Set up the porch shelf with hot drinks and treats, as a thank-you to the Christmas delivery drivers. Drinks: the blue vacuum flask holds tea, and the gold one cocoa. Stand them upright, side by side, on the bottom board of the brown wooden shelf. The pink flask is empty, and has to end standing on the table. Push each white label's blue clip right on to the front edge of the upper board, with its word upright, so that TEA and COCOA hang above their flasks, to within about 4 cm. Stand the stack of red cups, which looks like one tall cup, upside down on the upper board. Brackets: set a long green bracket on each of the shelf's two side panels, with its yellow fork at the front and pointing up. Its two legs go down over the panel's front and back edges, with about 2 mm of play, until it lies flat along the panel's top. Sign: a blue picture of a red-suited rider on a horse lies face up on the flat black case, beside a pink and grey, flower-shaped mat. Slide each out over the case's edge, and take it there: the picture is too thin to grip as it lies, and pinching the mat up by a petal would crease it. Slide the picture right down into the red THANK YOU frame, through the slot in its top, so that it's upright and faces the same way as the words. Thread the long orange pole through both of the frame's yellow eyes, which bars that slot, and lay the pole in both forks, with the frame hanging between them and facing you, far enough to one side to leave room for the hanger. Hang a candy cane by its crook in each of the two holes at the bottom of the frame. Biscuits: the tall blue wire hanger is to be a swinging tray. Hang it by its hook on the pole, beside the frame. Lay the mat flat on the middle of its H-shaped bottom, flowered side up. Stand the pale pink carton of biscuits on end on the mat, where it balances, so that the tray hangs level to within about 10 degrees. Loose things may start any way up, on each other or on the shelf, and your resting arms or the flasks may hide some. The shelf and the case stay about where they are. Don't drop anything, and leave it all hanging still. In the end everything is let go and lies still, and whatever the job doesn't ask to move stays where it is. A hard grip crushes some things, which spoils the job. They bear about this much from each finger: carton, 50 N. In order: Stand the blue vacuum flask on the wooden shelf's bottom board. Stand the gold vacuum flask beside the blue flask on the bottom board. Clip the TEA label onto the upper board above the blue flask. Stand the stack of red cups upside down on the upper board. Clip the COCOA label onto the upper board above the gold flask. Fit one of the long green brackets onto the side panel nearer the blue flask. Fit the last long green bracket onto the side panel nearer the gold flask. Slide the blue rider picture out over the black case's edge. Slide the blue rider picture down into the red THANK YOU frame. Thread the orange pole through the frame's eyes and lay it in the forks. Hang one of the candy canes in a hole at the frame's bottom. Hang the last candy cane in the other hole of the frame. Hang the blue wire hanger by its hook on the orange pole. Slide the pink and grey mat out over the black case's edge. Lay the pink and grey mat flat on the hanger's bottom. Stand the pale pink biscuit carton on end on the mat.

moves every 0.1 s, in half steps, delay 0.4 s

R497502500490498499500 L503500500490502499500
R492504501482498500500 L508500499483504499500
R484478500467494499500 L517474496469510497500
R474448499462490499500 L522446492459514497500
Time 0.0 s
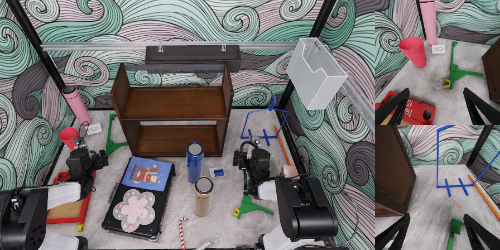C549 R563696384506545589600499493099 L395693378469546583594504534099

R470394496467488499500 L527396486464516496500
R466370484472488500500 L531374476470516496500
R467378449467486499500 L545384444465522494500
R469388422463486500500 L557398420461528493500
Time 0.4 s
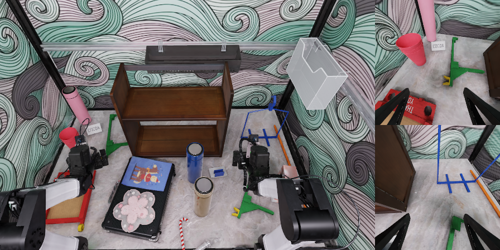C549 R563696385506554584600498494099 L395691378470553579595506532099

R474414379452484499500 L578426388454538493500
R474430350446482499500 L595446368448546493500
R478444327444480498500 L600462347445550493500
R481450314444480498500 L596468335447550495500
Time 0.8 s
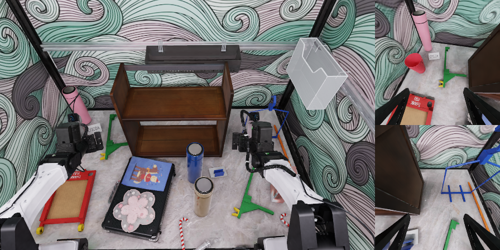C549 R558671386501559581600499500099 L399666379478558578597505524099

R485448328457482498500 L577464346459544497500
R488442349469484500500 L563456360470540496500
R492452391484488500500 L541458399484528497500
R492460428494492500500 L527464431493520496500
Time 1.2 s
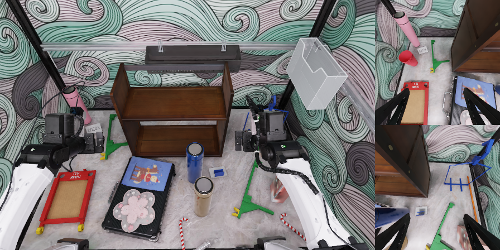C549 R554654369496571570600499507099 L414651364497571571600504501099

R494482458494494500500 L513484459494512500500
R495492478496496499500 L506496477494506500500
R497494487 L504500485496504502500
R496494492 L503500490
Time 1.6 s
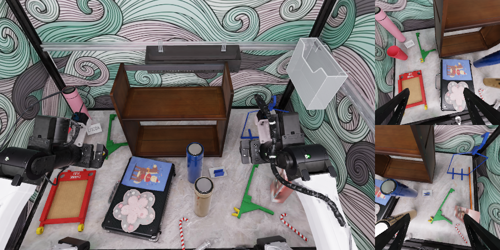C549 R553642350492578563599500513099 L424642347511577563598501482099

R497492495 L502498491
R498492496 L501496493
R500492497 L500496494
R500496497 L501494496
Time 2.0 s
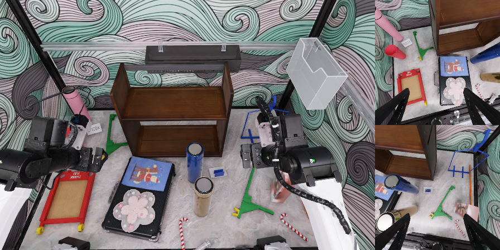C549 R553642347491579561599500514099 L425641344513578562598500479099

L500496497
hold
hold
hold
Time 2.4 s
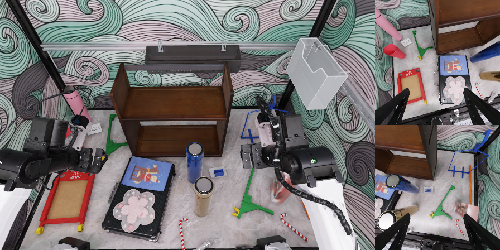C549 R552641346491579561599500515099 L425641343513578561598500478099

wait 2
R481502513508482506500
R464508527517468511500
R443510549530448514500
R433510564540438515500
R427498572552430513500
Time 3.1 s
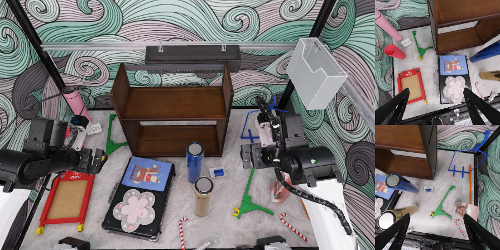C549 R552641346490579560599500516099 L425640342514578561597501478099

R426486569562426510500
R426508566571418505500
R426534563578414503500
R423566551576414506500
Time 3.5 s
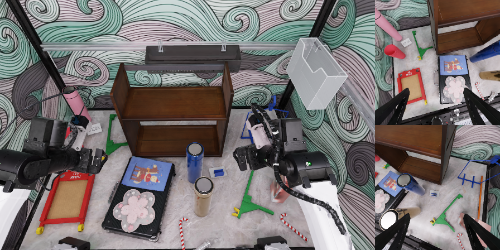C549 R546644351472572563593503537099 L425640342514578561597501478099

R421576541572414511500
R427578528559422520500
R436578517546430529500
R451566506537442534500
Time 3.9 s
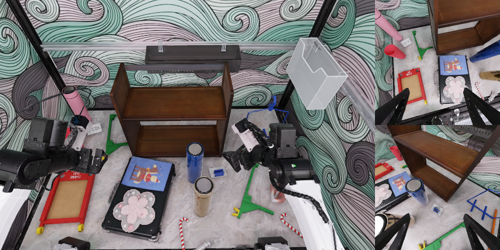C549 R536653359446554564573493568099 L425640342514578561597501478099

R462554499530450536500
R471538494524458536500
R476530491520464535500
R482524487514470533500
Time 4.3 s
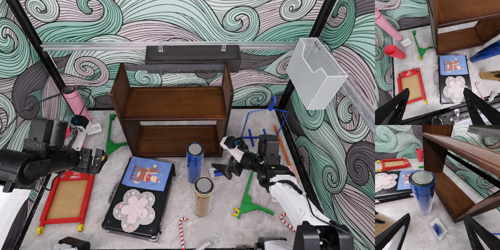C549 R526672363421538548547487587099 L425640342514578561597501478099

R487522484508474531500
R490516484504478527500
R491516482499480526500
R494522482493484520500
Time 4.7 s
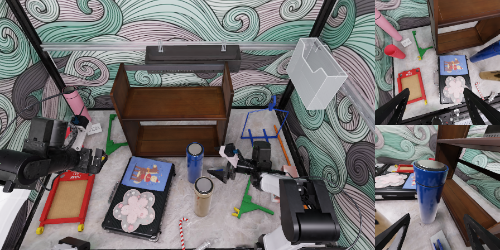C549 R521683364409522534532487594099 L425640342514578561597501478099

R495532481489486517500
R497530479485490511500
R498528480486492507500
R500518482489494504500
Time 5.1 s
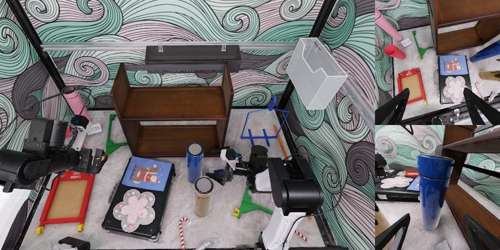C549 R519688364404510525524490597099 L425640342514578561597501478099

R503514484490496502500
R502514486490498502500
R503514487490498502500
R503514487490498502500
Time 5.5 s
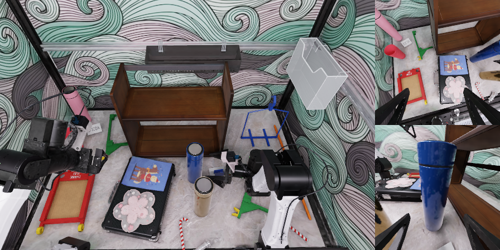C549 R519692363402506521521495598099 L425640342514578561597501478099

R503514487490498502500
R503512487490500502500
R501508490493500502500
R501504496
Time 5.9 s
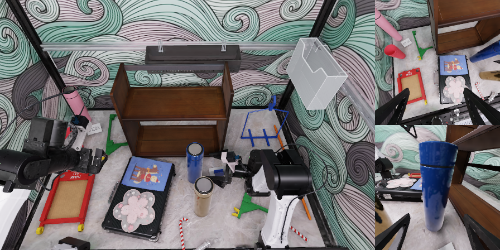C549 R519692363402506520520494598099 L425640342514578561597501478099

hold
hold
hold
hold
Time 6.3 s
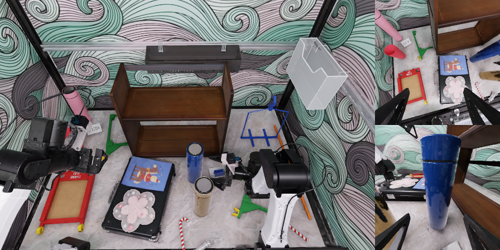C549 R518693361402506519519499598099 L425640342514578561597501478099

hold
R495500506
R489500509497504500500
R472498518497506500500
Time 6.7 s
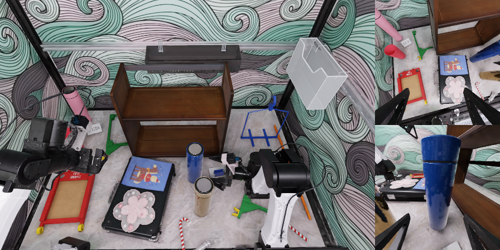C549 R518693361402505519519499598099 L425640342514578561597501478099

R456498528497510500500
R441498526497508500500
R437498528500506500500
R448496524
R455496522504504501500
